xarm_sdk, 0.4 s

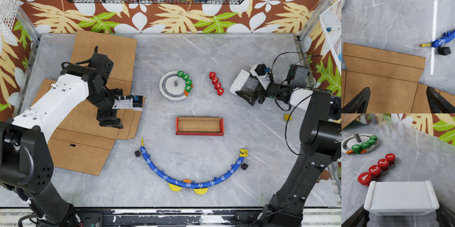R 491 -293 34, 52 74 -42, 82 -57 1, 93. L 332 158 94, -3 -31 -95, -100 2 3, 74. Camera -4 -2 854, 41 -1 -91, -1 -100 0
right.set_servo_cartesian([490.5, -293.2, 33.8, 178.8, -64.9, 56.6])
right.set_gripper_position(843)
left.set_servo_cartesian([332.0, 158.4, 94.0, 178.4, -18.2, -90.4])
left.set_gripper_position(675)

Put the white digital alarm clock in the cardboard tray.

right.set_gripper_position(800)
left.set_servo_cartesian([329.7, 160.0, 108.7, 179.9, -19.7, -92.0])
left.set_gripper_position(681)
